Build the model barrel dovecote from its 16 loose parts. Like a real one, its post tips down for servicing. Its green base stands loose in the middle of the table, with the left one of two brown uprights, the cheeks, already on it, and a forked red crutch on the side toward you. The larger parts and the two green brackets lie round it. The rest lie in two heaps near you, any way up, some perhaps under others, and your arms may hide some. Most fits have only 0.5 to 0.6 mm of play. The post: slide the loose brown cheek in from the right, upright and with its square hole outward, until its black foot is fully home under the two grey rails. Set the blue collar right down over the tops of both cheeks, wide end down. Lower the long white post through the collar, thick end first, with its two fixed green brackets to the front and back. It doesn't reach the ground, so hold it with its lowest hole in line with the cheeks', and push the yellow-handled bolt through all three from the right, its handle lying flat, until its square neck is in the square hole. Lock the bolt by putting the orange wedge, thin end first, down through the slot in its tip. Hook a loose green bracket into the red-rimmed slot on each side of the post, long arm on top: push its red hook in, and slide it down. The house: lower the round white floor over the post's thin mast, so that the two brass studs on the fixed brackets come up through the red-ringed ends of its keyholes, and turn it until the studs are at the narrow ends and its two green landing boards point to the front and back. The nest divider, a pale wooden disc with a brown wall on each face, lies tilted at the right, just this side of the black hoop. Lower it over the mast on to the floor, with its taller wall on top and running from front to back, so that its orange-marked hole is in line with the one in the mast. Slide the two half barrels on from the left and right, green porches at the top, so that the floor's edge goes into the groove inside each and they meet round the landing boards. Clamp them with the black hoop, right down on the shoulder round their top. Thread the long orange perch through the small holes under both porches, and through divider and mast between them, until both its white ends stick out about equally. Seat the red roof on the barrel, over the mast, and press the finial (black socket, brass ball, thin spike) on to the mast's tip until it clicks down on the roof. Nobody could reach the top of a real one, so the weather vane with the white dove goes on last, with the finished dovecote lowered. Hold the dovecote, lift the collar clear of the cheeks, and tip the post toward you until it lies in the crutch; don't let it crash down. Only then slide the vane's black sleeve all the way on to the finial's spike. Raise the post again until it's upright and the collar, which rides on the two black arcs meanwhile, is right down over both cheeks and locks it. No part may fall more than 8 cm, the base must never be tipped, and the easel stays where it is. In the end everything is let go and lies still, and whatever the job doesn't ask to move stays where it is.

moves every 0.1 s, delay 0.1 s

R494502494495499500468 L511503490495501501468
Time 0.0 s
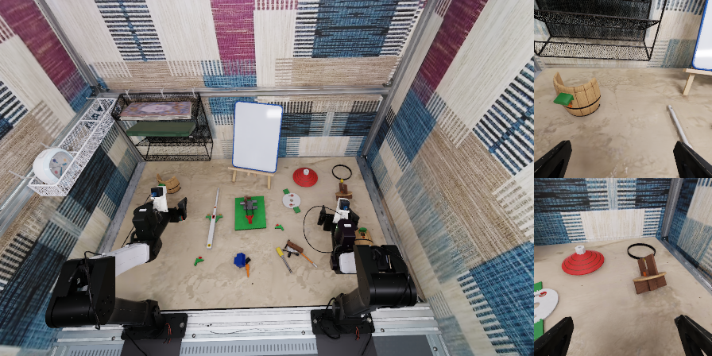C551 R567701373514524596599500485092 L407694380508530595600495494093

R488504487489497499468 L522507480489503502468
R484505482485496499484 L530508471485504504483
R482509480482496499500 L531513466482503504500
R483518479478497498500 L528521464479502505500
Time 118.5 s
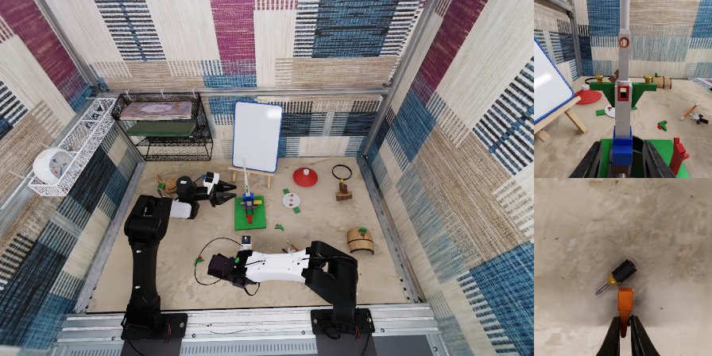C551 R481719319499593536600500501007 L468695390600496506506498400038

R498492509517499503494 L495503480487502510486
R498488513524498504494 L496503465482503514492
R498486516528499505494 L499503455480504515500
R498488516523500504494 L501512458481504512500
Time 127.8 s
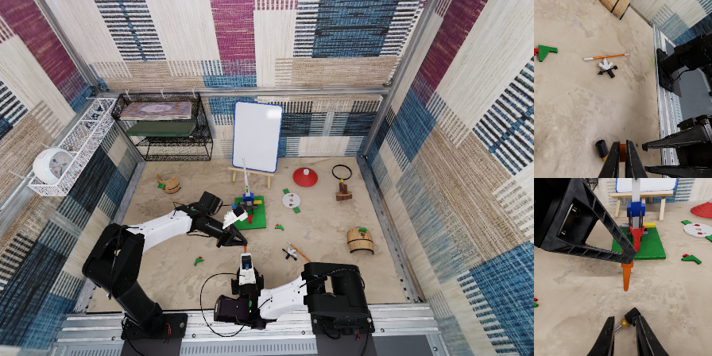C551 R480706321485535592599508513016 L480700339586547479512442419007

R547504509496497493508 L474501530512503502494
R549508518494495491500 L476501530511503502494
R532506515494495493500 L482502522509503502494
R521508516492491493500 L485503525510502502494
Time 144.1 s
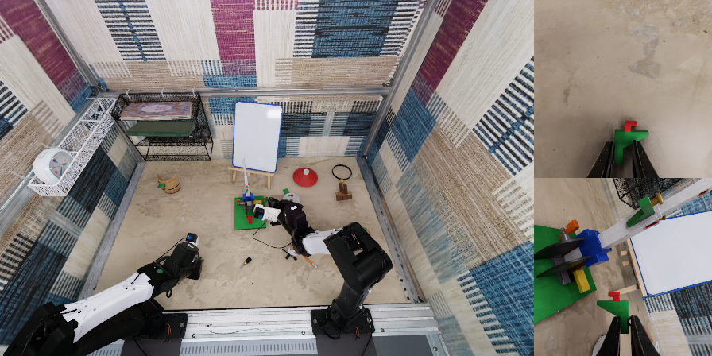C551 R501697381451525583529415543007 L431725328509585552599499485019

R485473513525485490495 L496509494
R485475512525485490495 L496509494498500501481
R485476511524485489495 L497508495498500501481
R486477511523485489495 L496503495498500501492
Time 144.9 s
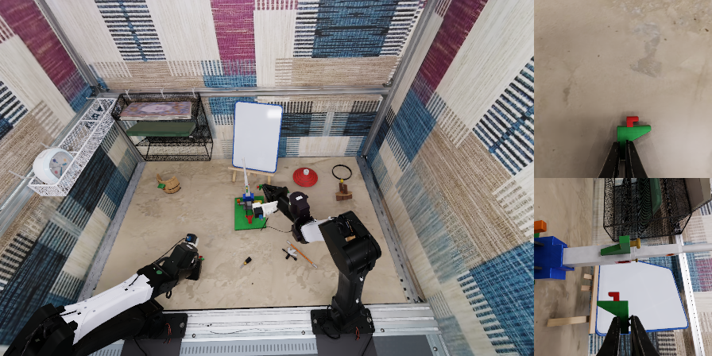C551 R495686389433505574502400509006 L431725328509585552599498485007

R483492500508494497495 L499488498
R486497499505497498495 L501487500
R487500499502498499495 L502486502
R488501499 L503488503
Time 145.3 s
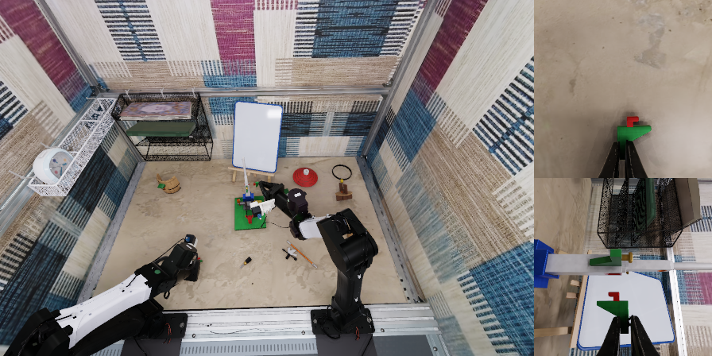C551 R491684390430502571498400500006 L429724326508587549599500485007

R492500500 L503486504
R495501501 L503484504
R497502502 L504482504
R497502502 L504485504
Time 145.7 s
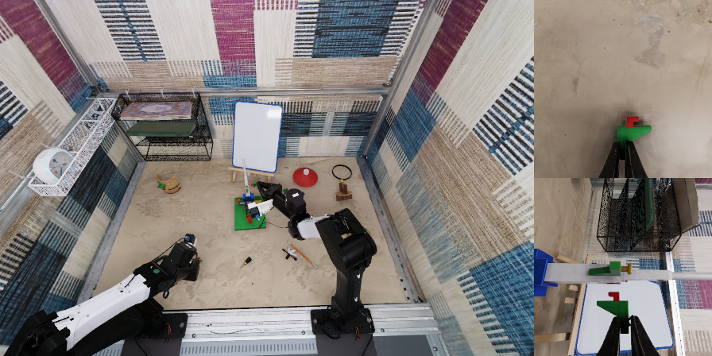C551 R490683389429501570497400499007 L429723326507587549599500485007

R497502501 L503489503
R498501500 L502491503
L503491504
L504490504
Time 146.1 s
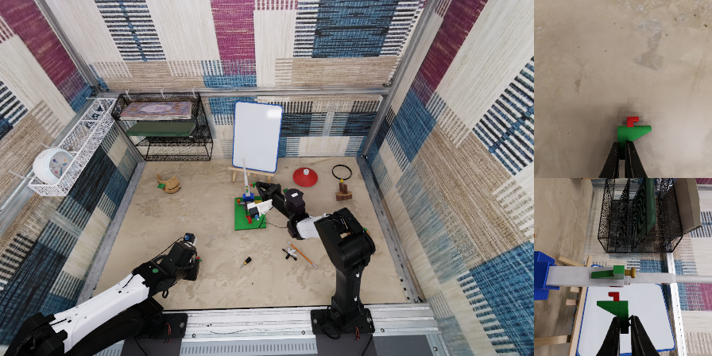C551 R489684389428502570497400500007 L429722326507587549599500485007

L504490504
L503491504
L502495503
L500498501
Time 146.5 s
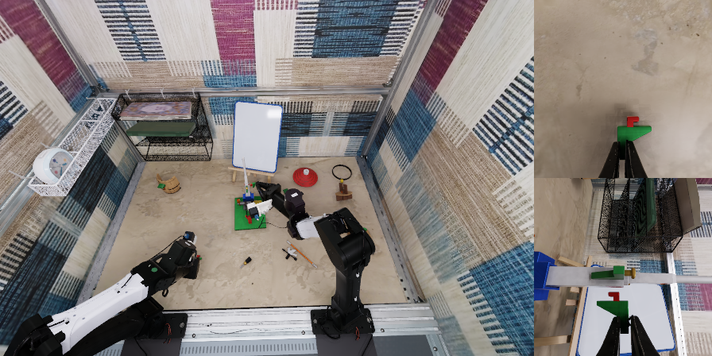C551 R489684390429502570497400500007 L430720327508586550599499485007

hold
hold
hold
hold
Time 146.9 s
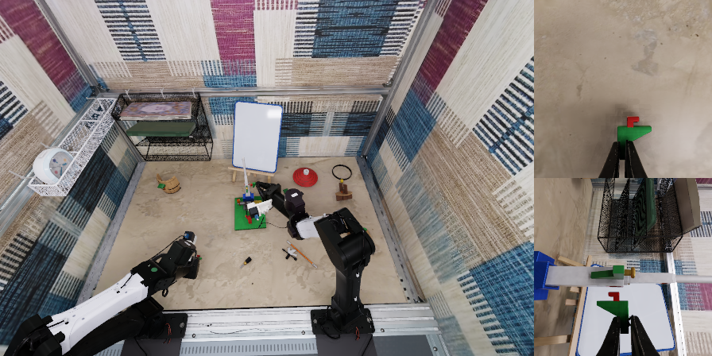C551 R489684390429502570497400500007 L430720327508586550599499485007

R498499501 L505491512505505502494
R497499501 L510482523510510504494
R496499501 L511480526512511504494
R495500499 L513476532514513506494
R495502499 L513474535516514507494
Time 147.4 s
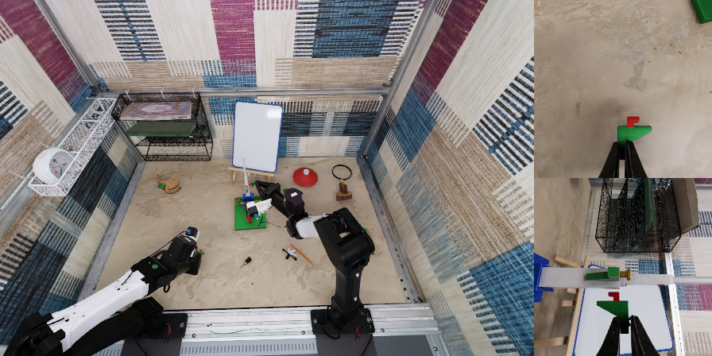C551 R488683390429501570498400499006 L433715331510583554598502478007

R496502499 L512477532514512506494
R496502500 L513475534516513506494
R495502499 L513473536517514507494
R495503498 L511476533515512506494
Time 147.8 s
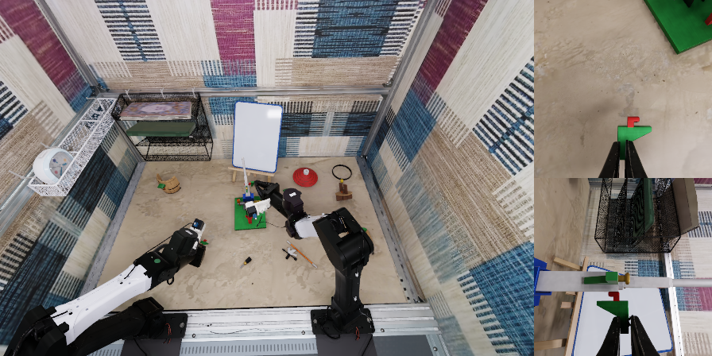C551 R487683390429500571498400498006 L437709340514577562594511466007

R495503498 L512472536516513506494
R495503497 L514470537517514506494
R495503497 L514474532515513505494
R495503497 L516472533516514505494
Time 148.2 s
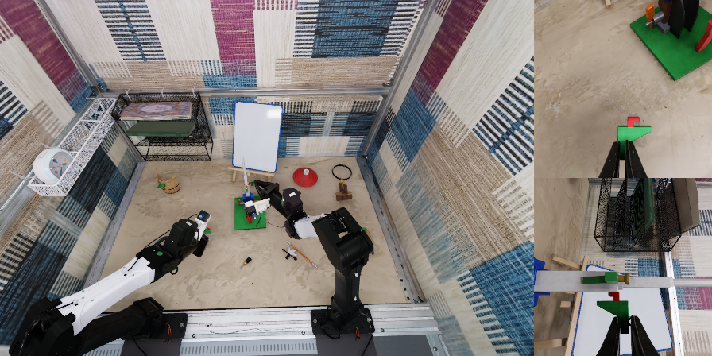C551 R487683391430500571498400498006 L439702349516570570588521458007

R495503497 L518470535517515506494
R496503497 L516473532515513505494
R496503497 L517470534517515504494
R496503497 L518468535518516505494
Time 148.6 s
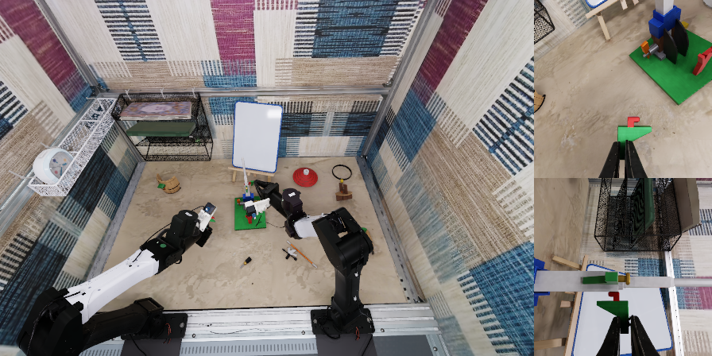C551 R487683391430500572498400498006 L443696358521562576581532451007

R496503497 L516472531516514504494
R496502497 L519469532517516504494
R497502497 L520467533518517505494
R497502497 L518470530516515504494
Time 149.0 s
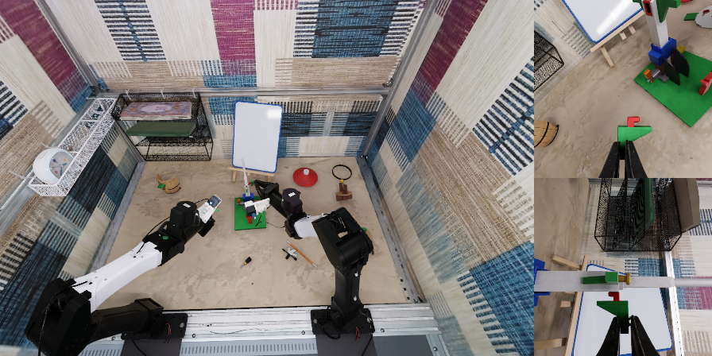C551 R487683391430500572498400498006 L447689366527554579573542446007

R497502497 L519469530517516504494
R497502497 L518470528517516504494
R497502497 L517472528516515504494
R497502497 L514477520513512503494
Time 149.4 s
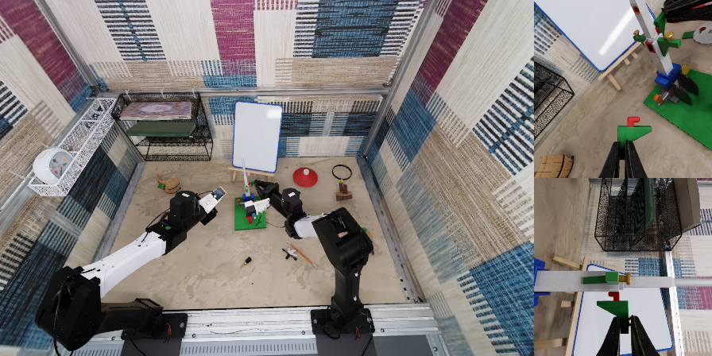C551 R487683391430501572498400499006 L451683375535546582564552443007

R497502497 L512479517512510502494
R497502497 L510482516511509502494
R497502497 L509484517510508502494
R497502498 L508485515509507501494
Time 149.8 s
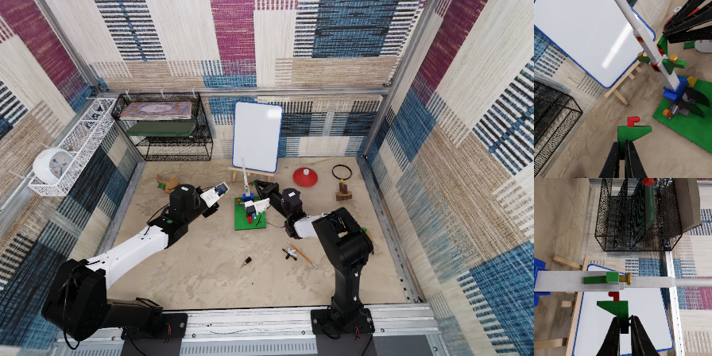C551 R487683391430501572498400499006 L453678380540541582557559443007

R498501498 L507485513508506500494
R498501498 L507486512508506500494
R498501498 L506487512508505500494
R498501498 L506488511507505500494
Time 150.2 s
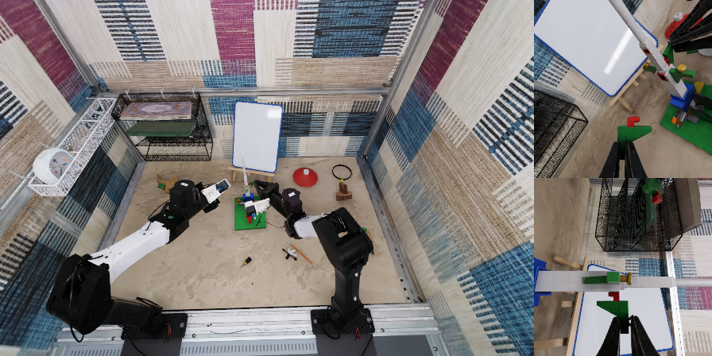C551 R487683391430501572498400499006 L455676383543538582554562443007

R498501498 L506489510507505500494
R498501498 L505490508506504500494
R498501498 L504492506505503499494
R498501498 L503493505504503499494
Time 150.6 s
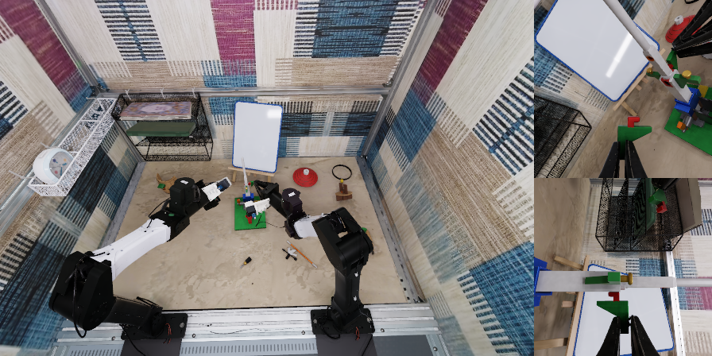C551 R487683391430501572497400499006 L455675384544537582552564443007

R498500498 L503493505504502499494
R498500498 L503494505504502499494
R498500498 L502495505504502499494
R498500498 L502496504503502499494
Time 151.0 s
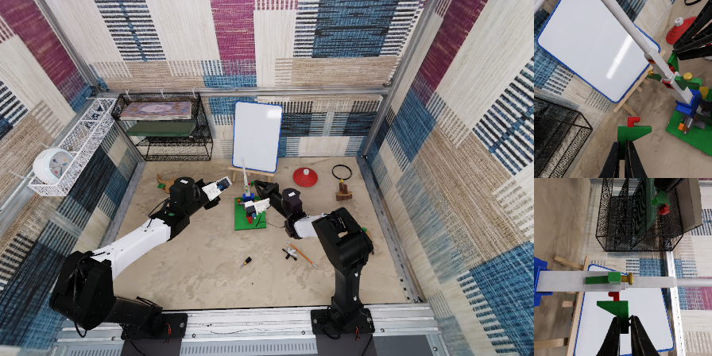C551 R487683391430501572497400499006 L456674385545536582551565444007

R498500498 L501496502503501499494
R499500498 L501496501
L501498500
hold
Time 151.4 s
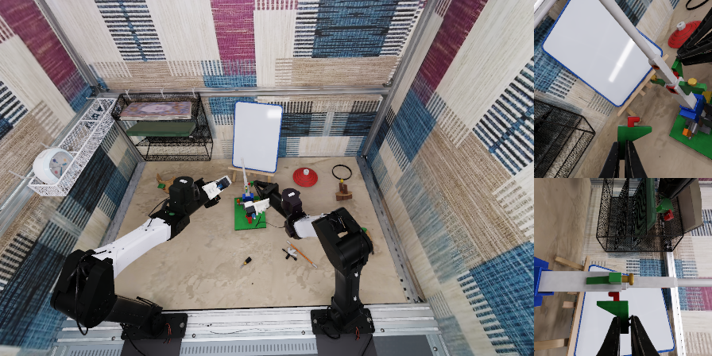C551 R487684391430502572497400499006 L456672386546533582551566445007

L500502499
L500503499
L500503499
L500503499
L500503499
L500503499
L500503499
R502499500 L500503499
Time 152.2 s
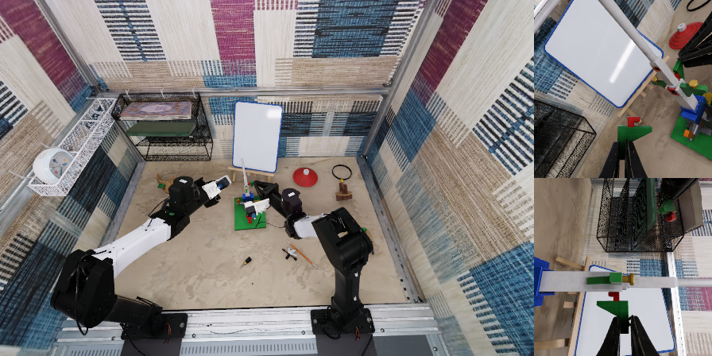C551 R487684390430502571497400500006 L456672386546532583552566445007

R505499500 L500503499
R507499501 L499503499
R510499502 L499503499
R509498502 L499503499
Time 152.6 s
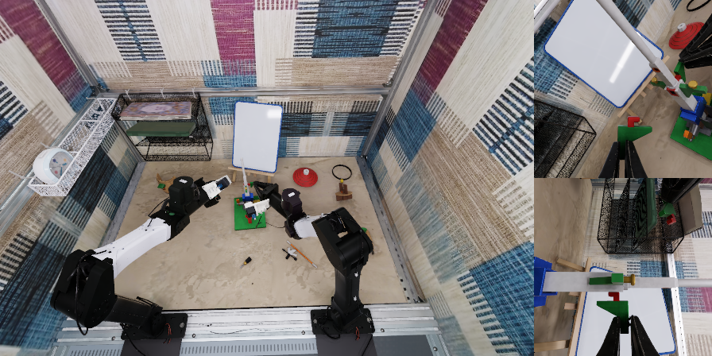C551 R486684389428502569497400500006 L456672386546532582551566445007

R514498507501505501495 L500502499
R514498507501505501495
R514498507501505501495
R514498507501505501495
R514498507501505501495
R514498507501505501495
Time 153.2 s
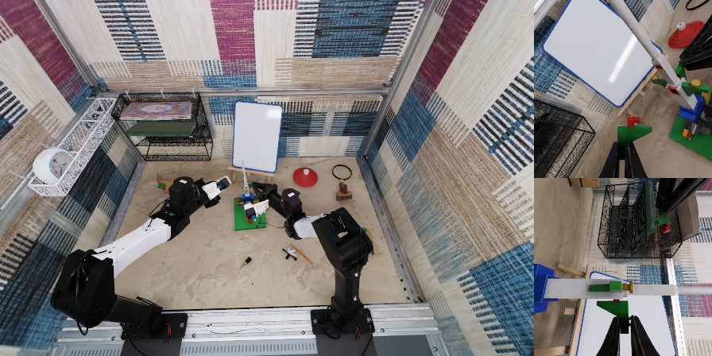C551 R485684389427502568497400500006 L456673386546533582551566445007

R513498507501505500495
R513498507501505500495
R513498507501505500495
R513498507501505500495
R513498507501505500495
R513498507501505500495
R513498507501505500495
R513498507501505500495
R513498507501505500495
R512498507501505500495
R512498506501505500495
R511499506501504500495
R510498506501504500495
R508498507501505500495
R507498507501505500495
R506498508501505500495
R506498508501505501495
R506498508501505500495
R507500508501505500495
R508502509501505501495
R508504509501506500495
R509506509501506501495
R509506509501506500495
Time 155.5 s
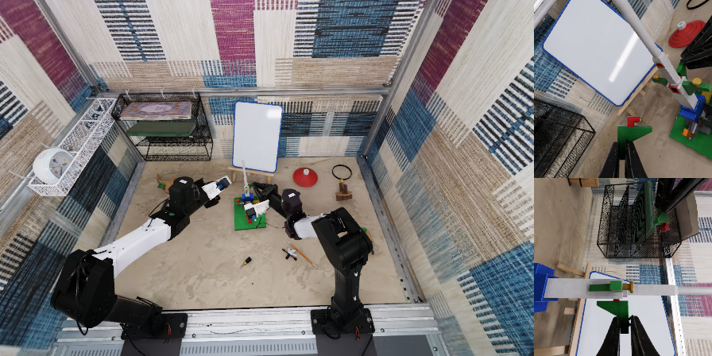C551 R485684389427501568498400499006 L456673386546533582552566445007

R510505509500506500495
R510505509500506500495
R510505509500506500495
R511505510500506500495
R511505510500506500495
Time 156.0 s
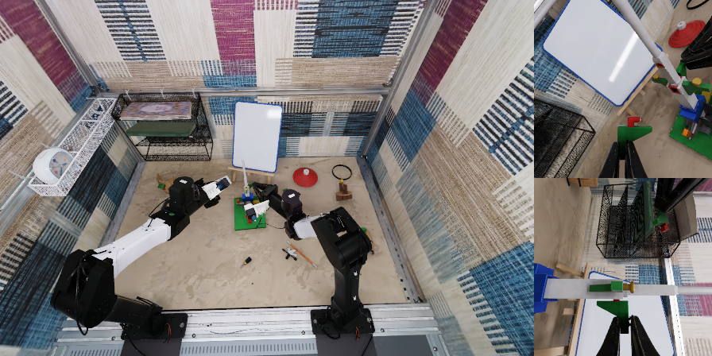C551 R485684389427500568498400498006 L456673386546533582552566445007

R510505509499505500495
R509505508499505499495
R508505508499505499495
R507505507499504499495
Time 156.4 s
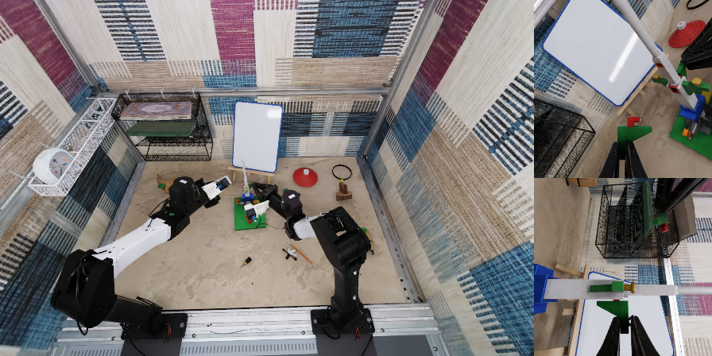C551 R485684389427499568499400497006 L456673386546533582552566445007

R507505506499504499495
R506505506499504499495
R506504506499504499495
R506504506499504499495
R506504506499504499495
R506504506499504499495
R506504506499504499495
R506504506499504499495
R506504506499503499495
R505503505499503499495
R504502503
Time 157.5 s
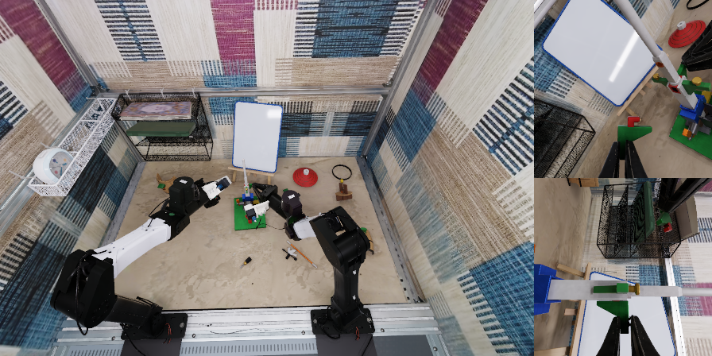C551 R485685389427500568498400498006 L456673386546533582552566445007

R503500503
R502500502
R502500502
R502500502
R502500502
R502500502
R502500502
R502500502
R502500502
R502500502
R502500502
R502500502
R501500501
R500500500500500500495
R500500500500500500514
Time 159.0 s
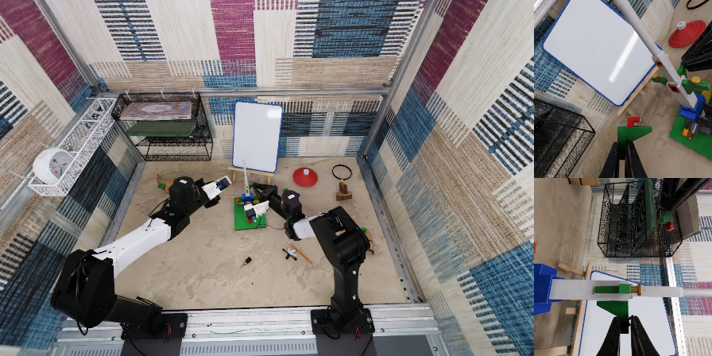C551 R485685389427500569498400498006 L456673386546533582552566445007

R500500500500500500514
R500500499501500501511
R497494497503498502500
R497494497503498502500
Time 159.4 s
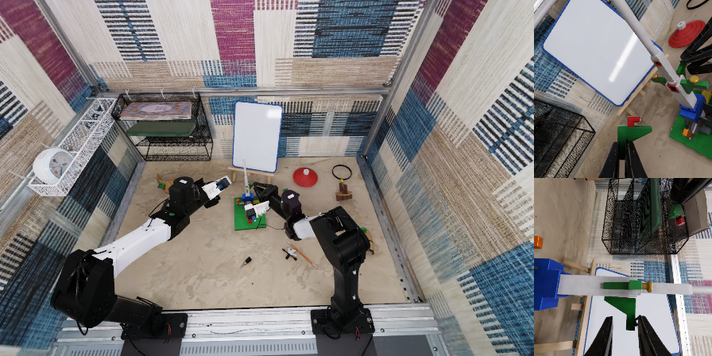C551 R486687390429503570496400500019 L456673386546533582552566445007

R497494497503497502500
R498494495503497502500
R500494494503497502500
R503494491502497502500
R505494489502497502500
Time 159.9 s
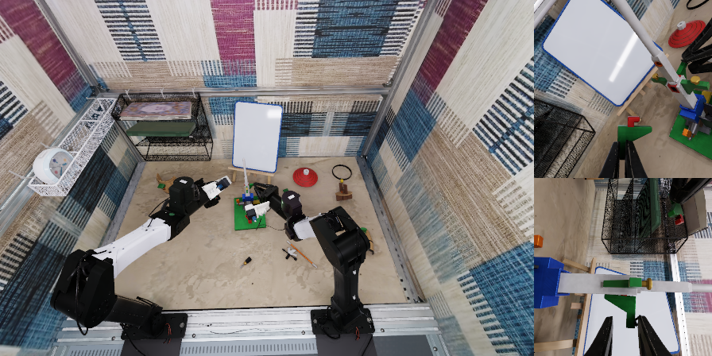C551 R487687389429502571497400500019 L456673386546533582552566445007

R509493483500497502500
R513492478499497503500
R511482483493498507500
R507472491488500512500
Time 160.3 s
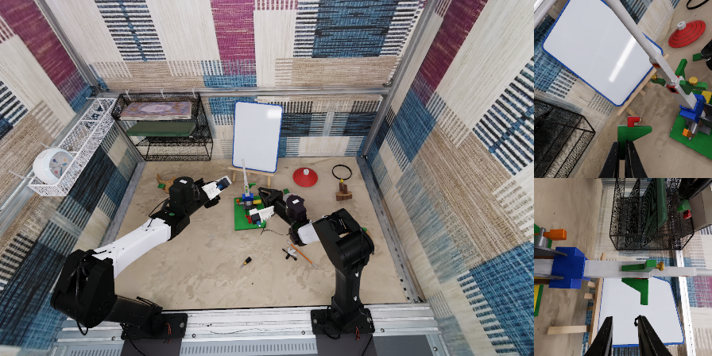C551 R492691386431506572495400504019 L456673386546533582552566445007

R504468498483501514500
R504474501478502515500
R505477504476503515500
R505477506475504515500
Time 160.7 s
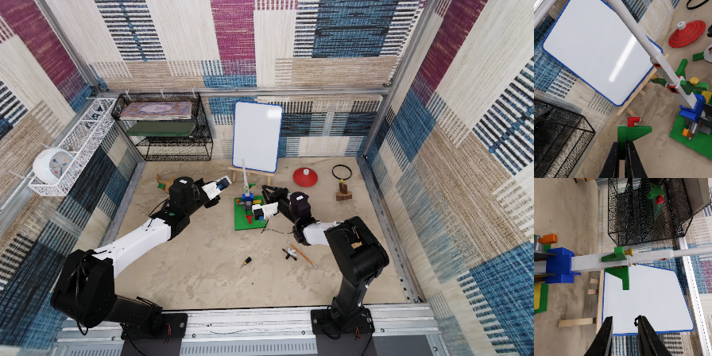C551 R495685385433511573506402521019 L456673386546533582552566445007

R505477505475505515500
R504476504475505515500
R505477503474505515500 L502501502506501506494
R505477502474505516500 L504502504513501511494
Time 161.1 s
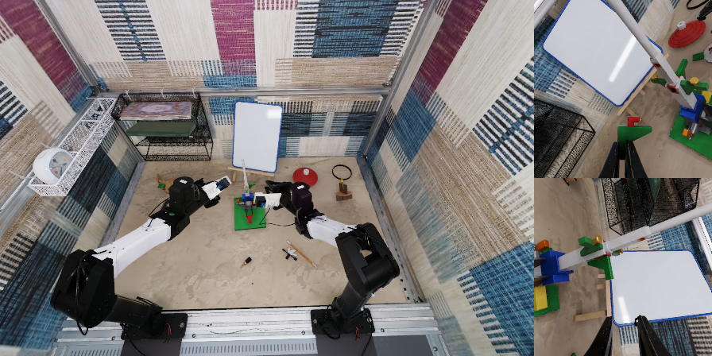C551 R498681388437522574519412543019 L456673386546533583551566445007

R505476503475505516500 L506503505519502515494
R505474502476504516500 L508502507523502517494
R501477500483502512500 L507502509524502518494
R497480496490499509500 L507500509525501518494
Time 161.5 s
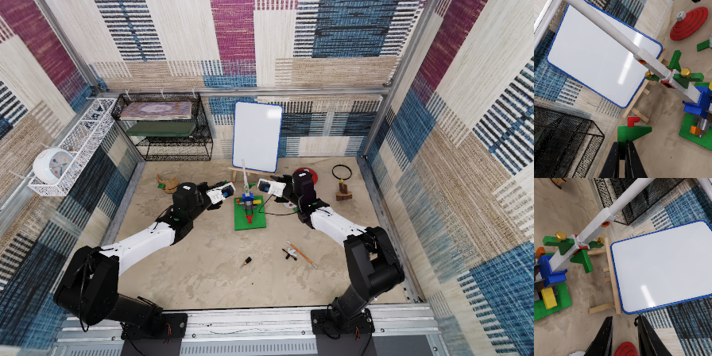C551 R502678391441533574533427560019 L458676386545528585540579453007

R492484492496497507500 L507498508525501517494
R491482493499496506500 L508497507525501517494
R490478495502495506500 L508497506525501517494
R491476496503495506500 L508497506525501517494
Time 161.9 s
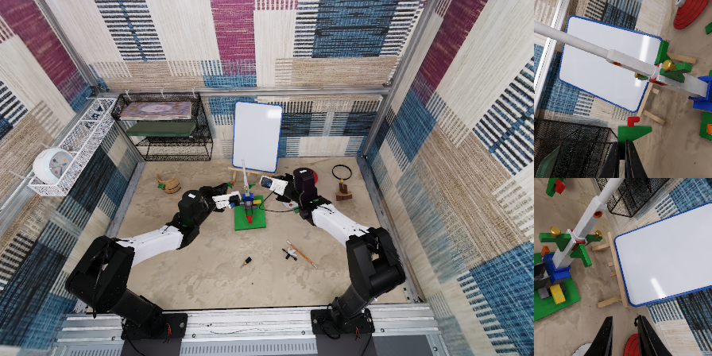C551 R504679390442539572536433565019 L460679387544518588524592469007

R492476498504496506500 L507501505523501517494
R494480499504497504500 L507505505521501516494
R496489500503498502500 L505501503516501511494
R498496501 L507499503514501509494
